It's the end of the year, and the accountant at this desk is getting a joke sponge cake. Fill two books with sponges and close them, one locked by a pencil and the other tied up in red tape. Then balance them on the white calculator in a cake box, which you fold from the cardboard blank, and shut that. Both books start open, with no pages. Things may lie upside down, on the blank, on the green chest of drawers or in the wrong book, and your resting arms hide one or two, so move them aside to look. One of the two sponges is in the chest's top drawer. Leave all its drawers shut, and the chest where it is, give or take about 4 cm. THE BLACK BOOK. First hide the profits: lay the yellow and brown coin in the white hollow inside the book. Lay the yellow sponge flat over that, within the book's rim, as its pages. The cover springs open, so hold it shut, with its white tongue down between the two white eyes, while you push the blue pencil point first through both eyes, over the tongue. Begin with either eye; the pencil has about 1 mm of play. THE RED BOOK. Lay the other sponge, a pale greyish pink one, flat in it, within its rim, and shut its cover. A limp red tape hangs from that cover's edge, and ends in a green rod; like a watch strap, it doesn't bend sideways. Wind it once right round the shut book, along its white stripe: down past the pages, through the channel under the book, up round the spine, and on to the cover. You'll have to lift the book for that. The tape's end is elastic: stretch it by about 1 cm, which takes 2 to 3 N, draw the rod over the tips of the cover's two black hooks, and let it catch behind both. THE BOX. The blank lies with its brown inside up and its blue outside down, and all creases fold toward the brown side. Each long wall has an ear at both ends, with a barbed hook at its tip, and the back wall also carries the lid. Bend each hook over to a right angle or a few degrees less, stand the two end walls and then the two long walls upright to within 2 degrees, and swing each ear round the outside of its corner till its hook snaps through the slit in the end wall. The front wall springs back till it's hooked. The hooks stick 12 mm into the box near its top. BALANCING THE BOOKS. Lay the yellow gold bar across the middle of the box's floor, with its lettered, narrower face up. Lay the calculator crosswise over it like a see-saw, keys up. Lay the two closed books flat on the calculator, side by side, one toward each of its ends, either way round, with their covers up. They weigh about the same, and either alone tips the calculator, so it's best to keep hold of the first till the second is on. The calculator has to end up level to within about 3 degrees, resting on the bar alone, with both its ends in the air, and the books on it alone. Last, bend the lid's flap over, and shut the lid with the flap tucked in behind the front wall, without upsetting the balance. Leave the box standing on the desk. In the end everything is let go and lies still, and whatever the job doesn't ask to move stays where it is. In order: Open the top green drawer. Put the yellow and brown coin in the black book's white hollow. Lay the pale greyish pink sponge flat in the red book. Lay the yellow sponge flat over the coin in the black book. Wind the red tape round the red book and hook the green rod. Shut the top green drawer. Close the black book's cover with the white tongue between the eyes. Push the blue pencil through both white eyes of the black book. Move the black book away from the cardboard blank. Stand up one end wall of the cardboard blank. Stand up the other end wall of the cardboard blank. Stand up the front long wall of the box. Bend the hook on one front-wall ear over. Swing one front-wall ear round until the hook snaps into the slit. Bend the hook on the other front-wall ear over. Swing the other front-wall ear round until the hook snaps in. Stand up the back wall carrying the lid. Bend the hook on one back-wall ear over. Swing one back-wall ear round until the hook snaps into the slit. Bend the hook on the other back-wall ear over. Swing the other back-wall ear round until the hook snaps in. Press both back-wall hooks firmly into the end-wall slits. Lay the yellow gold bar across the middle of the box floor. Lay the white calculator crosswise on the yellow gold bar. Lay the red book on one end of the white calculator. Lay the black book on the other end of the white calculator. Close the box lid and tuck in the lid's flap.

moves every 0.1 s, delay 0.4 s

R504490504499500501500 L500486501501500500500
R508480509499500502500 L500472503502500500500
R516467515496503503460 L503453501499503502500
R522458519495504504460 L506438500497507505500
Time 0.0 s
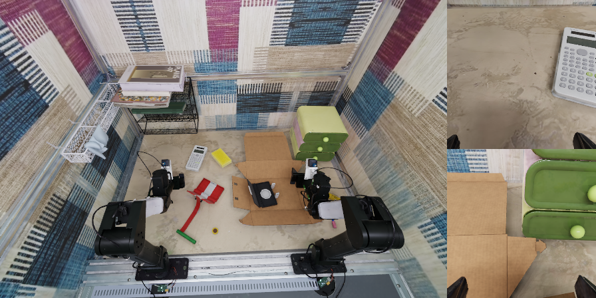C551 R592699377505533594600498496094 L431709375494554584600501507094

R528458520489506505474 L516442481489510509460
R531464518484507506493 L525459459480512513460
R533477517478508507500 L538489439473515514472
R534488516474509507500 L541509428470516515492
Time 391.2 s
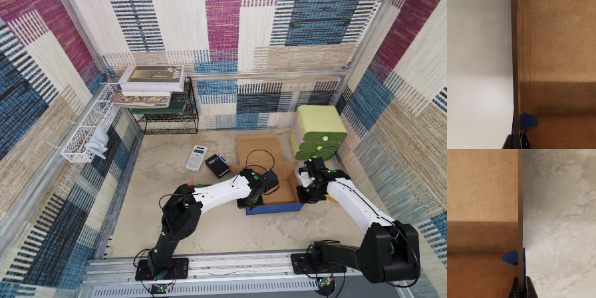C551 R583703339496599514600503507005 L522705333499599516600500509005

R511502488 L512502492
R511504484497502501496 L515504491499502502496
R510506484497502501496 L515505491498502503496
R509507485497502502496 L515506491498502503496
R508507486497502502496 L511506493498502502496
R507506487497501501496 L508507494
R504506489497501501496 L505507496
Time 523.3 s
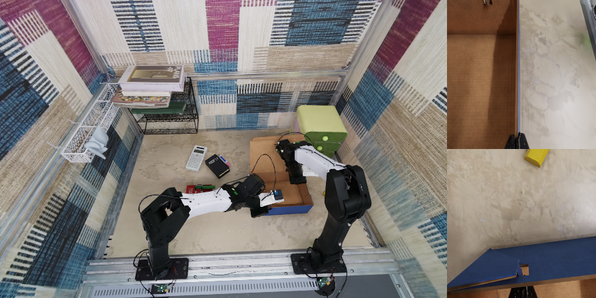C551 R586703361541591501490505401004 L546703328572570503506499400003

L496502498
L496502499
L496502499
R500500499 L496502499
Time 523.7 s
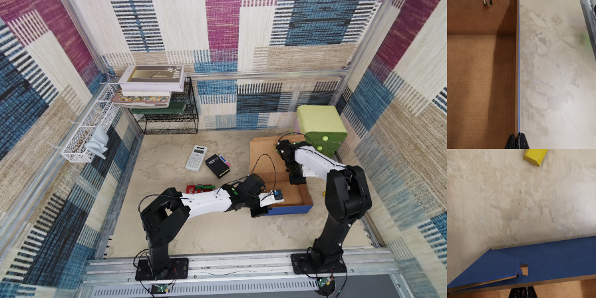C551 R586704361541591501489506401004 L546703328572570503506499400003

R500498499 L496502499
R500498499500500500521 L496502499
R499498499500499500521 L496502499
R500498498499498499515 L496502498
R502497497497497498500 L496502498
R504496497497496498500 L496502498
R504496497497496498500 L496502499
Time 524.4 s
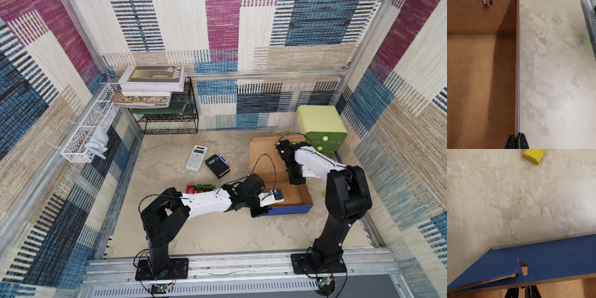C551 R586704361540592502487508401016 L546703329572570503506499400003

R500491497497495498500 L496502499
R495486496497495498500 L496502499
R496475496497489497500 L497502499
R496463496498483497500 L497502499
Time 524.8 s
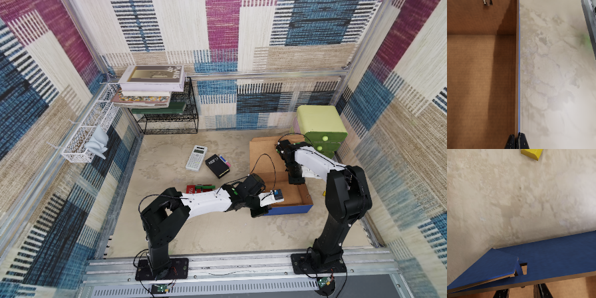C551 R586704362539592503484509402023 L546703329572570504506499400003

R497458495497479496500 L497502499
R499458494496478495500 L497502499
R501471494495482495500 L497502499
R504484494494486494500 L497502499
R506494495493490494500 L497502499
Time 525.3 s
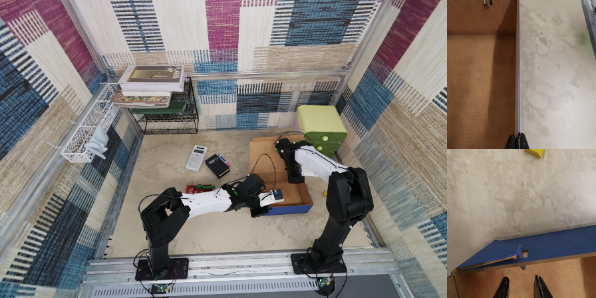C551 R584700362538592506488512401023 L546703329572570504506499400003

R505499496493492495500 L497501499
R505501496493493495500 L497501499
R504502496493493496500 L497502499
R504502496493493496500 L497501499
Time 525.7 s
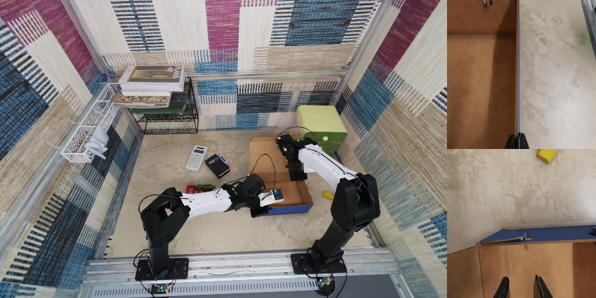C551 R582693361536593511498513401023 L546703329572570504506499400003

R505502496493493496500 L497501499
R504502496493493496500 L497501499
R504502496493493496500 L497501499
R504502496493493496500 L497501499
R504502496493493496500 L497501499
R504502496493493496500 L497501499
R504502497494494496500 L498501500
R504502497494495496500
R504502497494495496500
R504502497494495496500
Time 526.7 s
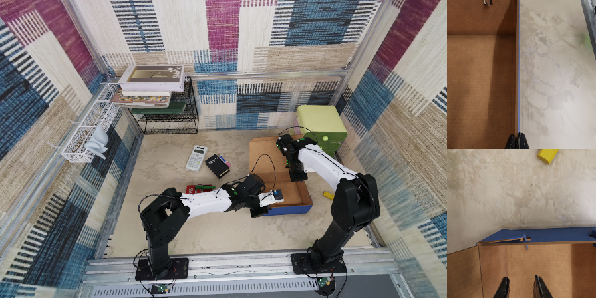C551 R582693361536593511499512401023 L546703328571570503506499400003

R504501497495495496500
R504501497495495496500
R504501497495495496500
R501496495493491498500
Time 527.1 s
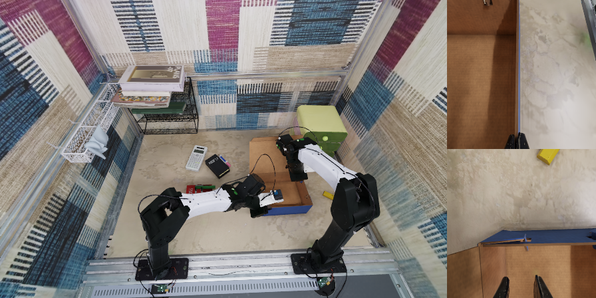C551 R582693361536593510500511401023 L546703328571570503506498400003

R498492494492486500500
R494486493490479501500
R490480494490474503500
R487475493489468505500
R484472491488463506500
R482470489488459507509
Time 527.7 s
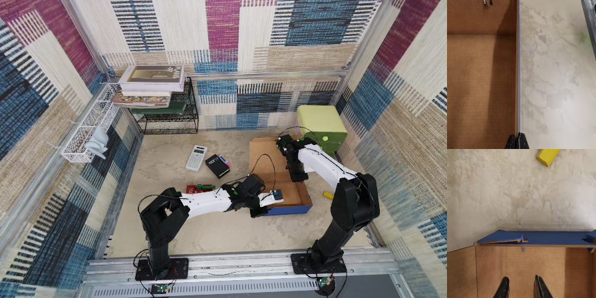C551 R582693360536593508506507400023 L546703328571571503506499400003

R481470488488457507509
R480472488488456507500
R480474488489456507500
R478476488490456507500
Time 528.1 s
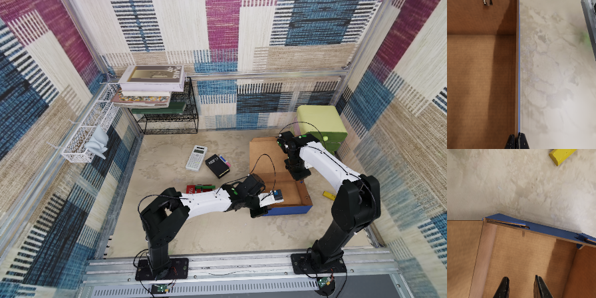C551 R579688359529595508532498405026 L546703328571571503506499400003

R477477488492455507500
R475479488493455508500
R474480489494455508500
R472483491496455509500
